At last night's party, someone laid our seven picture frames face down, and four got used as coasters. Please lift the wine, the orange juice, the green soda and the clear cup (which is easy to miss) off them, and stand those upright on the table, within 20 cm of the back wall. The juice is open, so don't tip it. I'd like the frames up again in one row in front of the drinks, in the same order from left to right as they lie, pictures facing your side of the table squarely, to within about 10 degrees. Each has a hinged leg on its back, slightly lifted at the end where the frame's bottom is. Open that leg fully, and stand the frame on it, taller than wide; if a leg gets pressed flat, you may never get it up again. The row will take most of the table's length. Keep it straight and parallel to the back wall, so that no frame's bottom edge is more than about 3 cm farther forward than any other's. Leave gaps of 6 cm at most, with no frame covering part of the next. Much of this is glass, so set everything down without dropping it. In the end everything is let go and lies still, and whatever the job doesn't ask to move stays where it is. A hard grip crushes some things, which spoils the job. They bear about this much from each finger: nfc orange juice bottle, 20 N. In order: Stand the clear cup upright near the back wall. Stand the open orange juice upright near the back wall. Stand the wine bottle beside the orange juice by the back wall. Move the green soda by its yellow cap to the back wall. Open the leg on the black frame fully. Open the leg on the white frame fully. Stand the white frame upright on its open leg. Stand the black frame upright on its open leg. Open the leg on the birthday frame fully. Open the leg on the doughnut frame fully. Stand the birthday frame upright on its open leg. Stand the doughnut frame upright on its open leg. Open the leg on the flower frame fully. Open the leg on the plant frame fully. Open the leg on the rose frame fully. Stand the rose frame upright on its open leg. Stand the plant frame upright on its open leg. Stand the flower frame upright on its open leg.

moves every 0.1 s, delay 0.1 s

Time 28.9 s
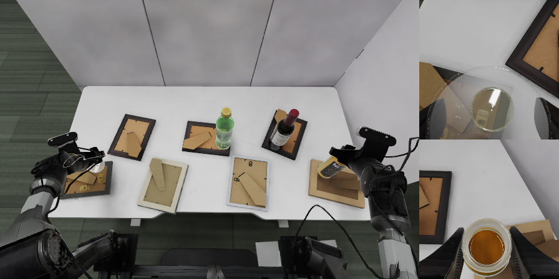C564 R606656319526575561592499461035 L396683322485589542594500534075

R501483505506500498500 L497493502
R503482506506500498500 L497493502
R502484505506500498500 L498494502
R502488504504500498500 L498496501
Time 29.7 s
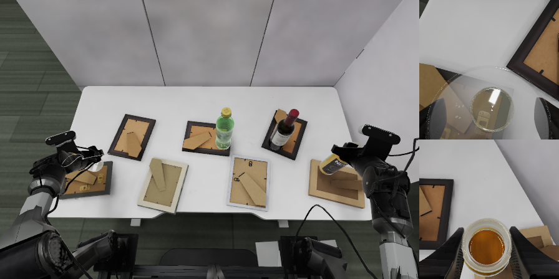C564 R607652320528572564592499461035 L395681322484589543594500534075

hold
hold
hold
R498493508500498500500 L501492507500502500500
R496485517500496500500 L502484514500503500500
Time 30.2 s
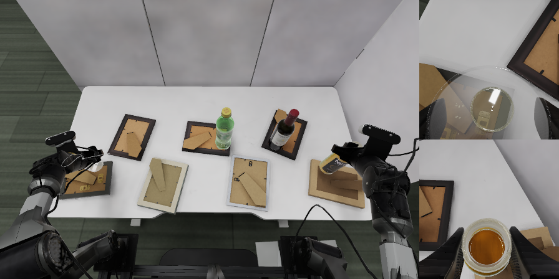C564 R607651321528571565592499461035 L395681322484589543594500534075

R494487529499494500500 L504485526500505500500
R491495536498493501500 L506491533499506500500
R491504531497494502500 L506499529498506499500
R490506533497494502500 L506502530498505499500
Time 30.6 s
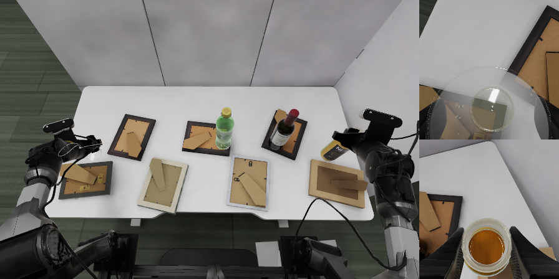C564 R605646332524570567595499467035 L395675332486588546596500529075

R490505537498494501500 L506504533498505499500
R490504537499494501500 L507505534498505500500
R490503539500494501500 L507505536498505500500
R490503541500494500500 L507505537498505499500
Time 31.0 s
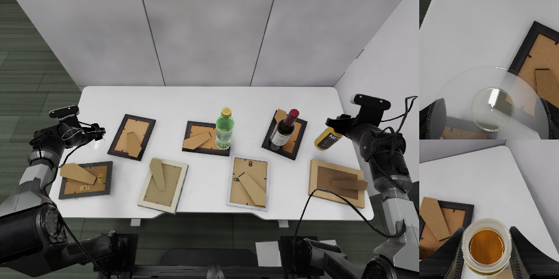C564 R603647342520571568596499473035 L397674342488588546597500525075

R490503538499495500500 L507505534498505499500
R490503539499495501500 L507505535499505499500
R490503540499496501500 L508506537499505500500
R491504536499496501500 L508506535498504500500
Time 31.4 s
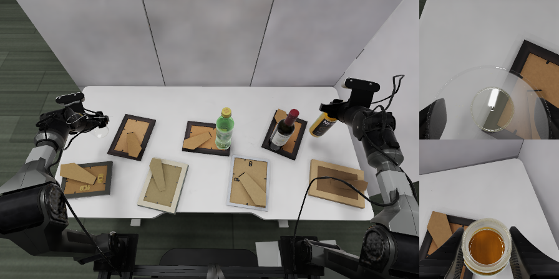C564 R601646358517570569598498478035 L398674355490588546598500520075

R489505536499496501500 L508506536498504499500
R489505537499496501500 L508505537498504499500
R490504535498496501500 L507506534498503499500
R490505535498496501500 L508506534498503500500
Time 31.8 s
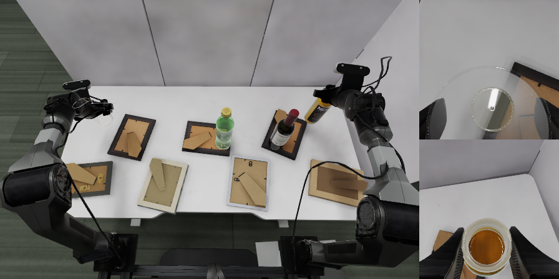C564 R599647370514569571598498482035 L399674366492588546599500517075

R490505536497497501500 L508506534498503500500
R490505533497497501500 L508506531499503500500
R489505533497497501500 L508506532499503499500
R489505535498497501500 L508506534498503499500
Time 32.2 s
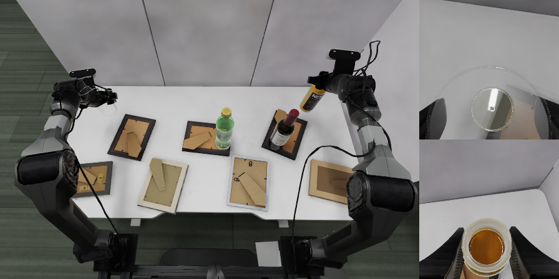C564 R597647384512570571599498485035 L401674378493588547599500514075

R491504526498497501500 L508506527498503499500
R491504525498497501500 L509507527498503500500
R491504527497497501500 L509507529498503500500
R491504530497498501500 L509508532498503500500
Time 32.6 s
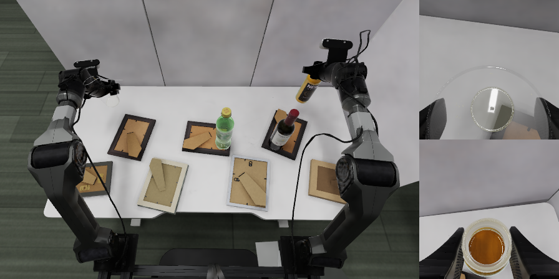C564 R595648397510569571599498488035 L402674389495588547599500511075

R490505528497498501500 L509511531498502500500
R490509524497497501500 L508518528498502500500
R491512522497497501500 L508524526
R492523518497498501500 L507533521
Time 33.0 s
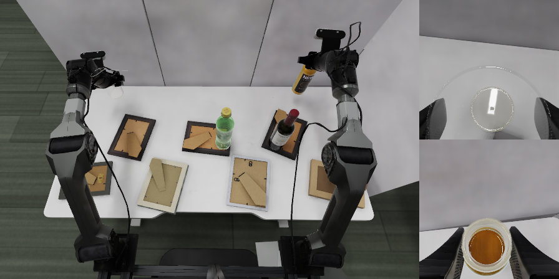C564 R593649406509569571599498489035 L403676399495588547600501509075

R492532515498498501500 L506540517
R493535508498498501500 L506541510
R495531504 L505538507
R497520501 L505526505
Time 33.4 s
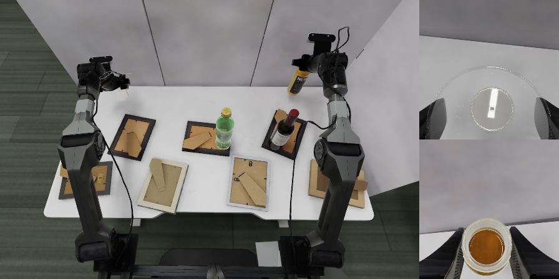C564 R592661412508571570600498491035 L404688403496589544600500509075

R497514499 L505522504
R498508499 L505521504
R498506499 L505519503
R499506499 L505519503
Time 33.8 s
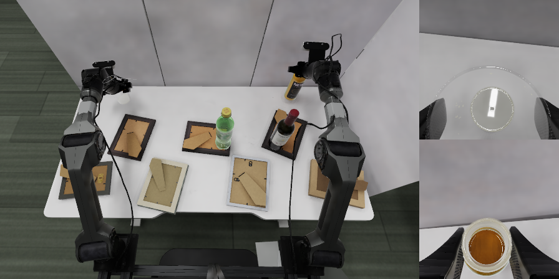C564 R591667412507571570600498492035 L404693403495589545600501509075

R499505499 L505518502
R499503498 L505516502
R500503498 L505515502
R500503498 L505516502
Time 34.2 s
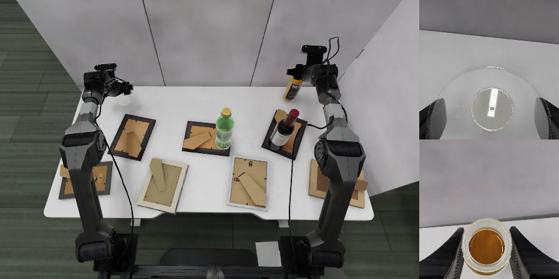C564 R591671412507571570600498492035 L404696403495589545600501509075

R500501498 L506515502
R501502497 L505514501
R501504497 L505513501
R501504497499501501535 L506512502500501500523
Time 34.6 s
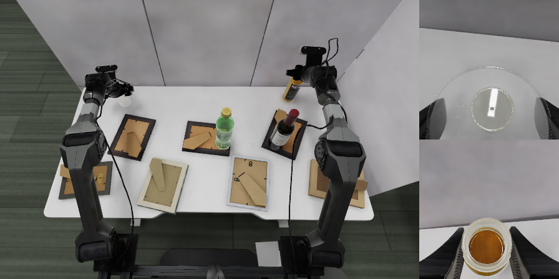C564 R591671412507570571600499492035 L404698403495589545600501509075

R501503496498501501535 L505510502500501500523
R501506494497501501522 L505509501500501500513
R501512493495500500500 L506509501
R501515493494500500500 L506509501
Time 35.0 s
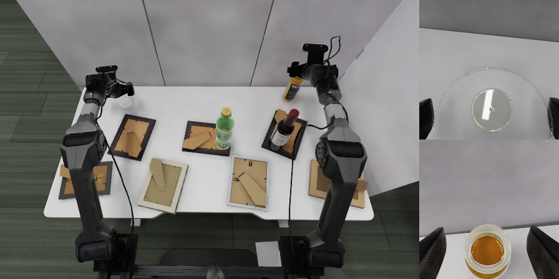C564 R591667413507567574600499492069 L404698403495589546600501509097

R501515493494500500500 L506508501
R501514494495500500500 L505508500
R501513495496500500500 L503506500
R500509497 L501503500
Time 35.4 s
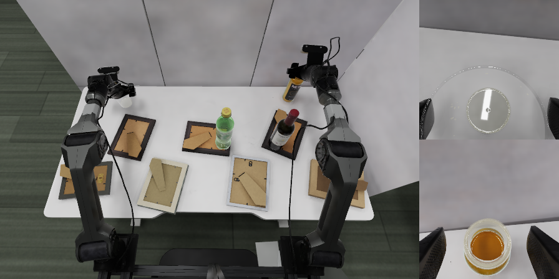C564 R591670412507570571600499492069 L405700403496589546600501508097

R500504499
hold
hold
hold
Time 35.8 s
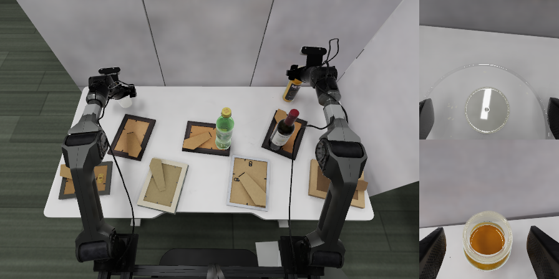C564 R591671412506571570600499492069 L405701403496589545600501508097

hold
R499495495 L500493497
R499489490 L501486493
R499481482 L501476488
R499472478 L502465486
R496469472502503504500 L503462487502505502500
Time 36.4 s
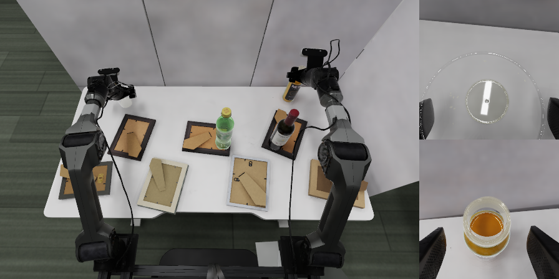C564 R590669406506573568600499492069 L406697400496589545600501508097

R492470468501506508500 L504465488501510505500
R492476473501506509500 L504475491500511505500
R489481471501508512500 L511474488499514505500
R486485467501510515500 L519471483499516505500
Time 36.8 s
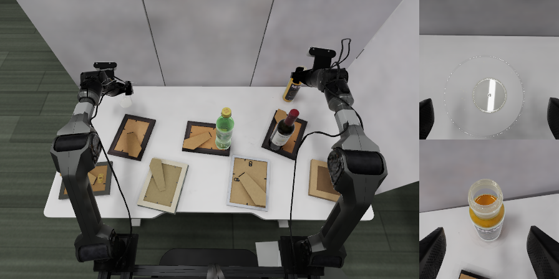C564 R589661396506573568599506486069 L406687398496588547600506498097

R487488472501509514500 L520473484499514504500
R486485472502509513500 L527474484500512501496
R486483469503509513500 L533477482500510498500
R486483468504509513500 L535480480499508497500
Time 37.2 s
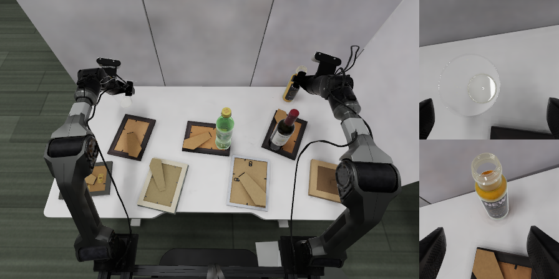C564 R586659386503574567596517476069 L412680394499588548598510485095

R486480467504507512500 L538481481500506495500
R486479466505505510500 L540482481500504493500
R486478466505503508500 L539483481500502492500
R486478465505500505500 L540484481500500491500
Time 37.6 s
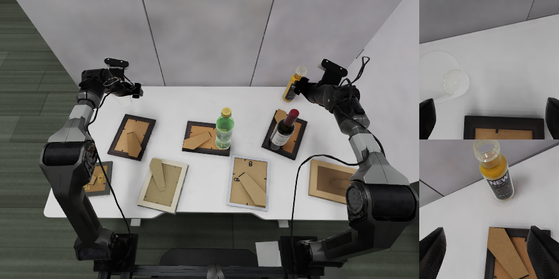C564 R582653372500573569591529469069 L425674387506588547597505477094

R486478464505498503500 L541484481500498489500
R487479465505497502500 L540485482500497489500
R486481464505494499500 L540485483501496488495
R486483463505491496500 L541485483501494487495
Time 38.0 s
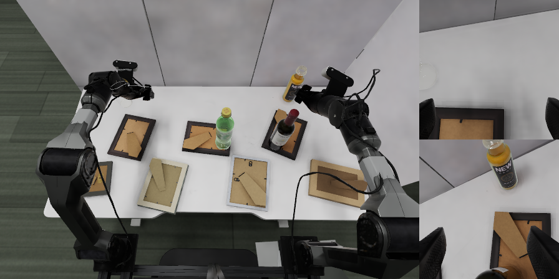C564 R579647362498570571591531472069 L436671381513588547598497479093

R486485464505490494500 L539485483501494487500
R487490467504489492500 L539484482501494487500
R488494470504489491500 L539483482500494487500
R490497472503489490500 L538483482500494487500
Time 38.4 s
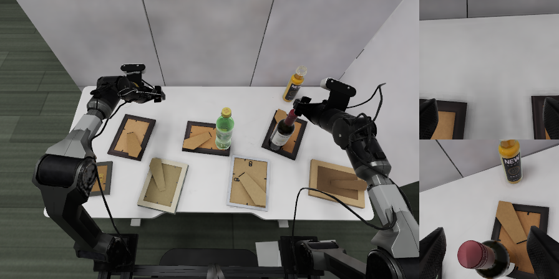C564 R574642349494567574596524485069 L450667375521585548598483486090

R491501477503488489500 L538482482500494487500
R492504481504488488500 L539482481501494487500
R492506483504489488500 L537482482501495487500
R492508488504489488500 L537480481502496488494
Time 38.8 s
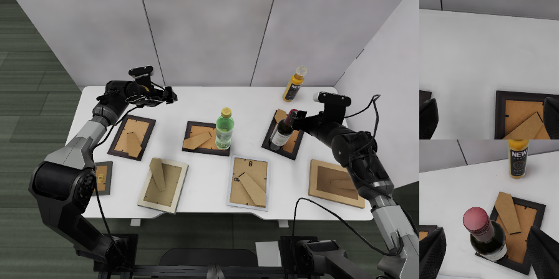C564 R571643342493567574599514496069 L461663369528583548596473491090

R492509492504490488500 L537479481502497489494
R492510495504490489500 L536479481502498489500
R494506498503493493500 L535479481504501492500
R497500500503496497500 L534478480505503494500
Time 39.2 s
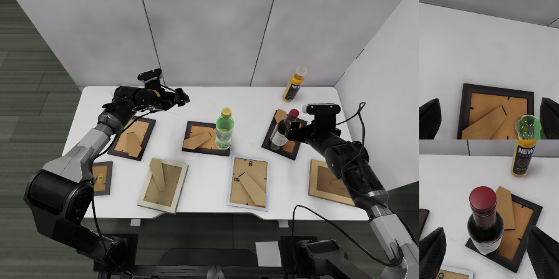C564 R568648339494567574600500508069 L475657362536578551592462493084

R498497501503498499500 L533478481506504495500
R498497501 L532478480508507498500
R498497500 L531478479511510500500
R498497500 L526481482510510501500
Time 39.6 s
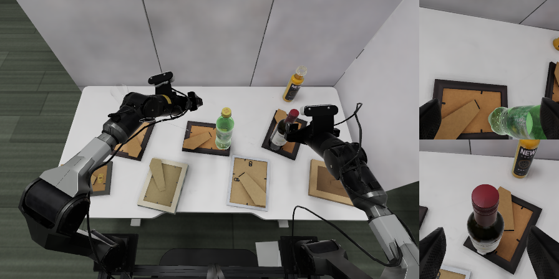C564 R568647339494567574600499509069 L486651355543573553590459483084

R498498500 L524482483511512503495
L523482483513514506495
L523484483515516508500
L521485483516517509500
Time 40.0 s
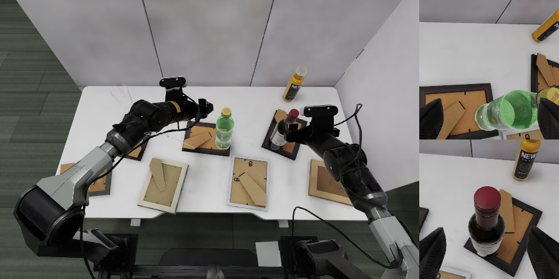C564 R568647339493566575600499510069 L493647350547569555588465468080

L518488484516517510500
L516489485515516510500
L510491490511512507500
L508492491510510506495
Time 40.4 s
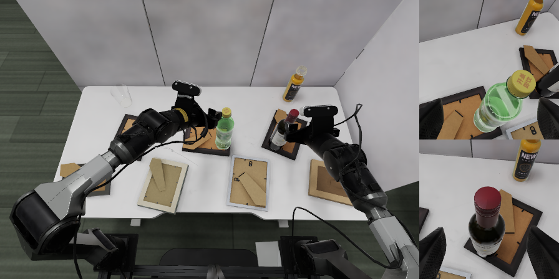C564 R568647339493566575600499510069 L499645345551565556583480448080

L507493491509510506495
L508493491509509506500
L506494493508508505500
L505494494507507504500
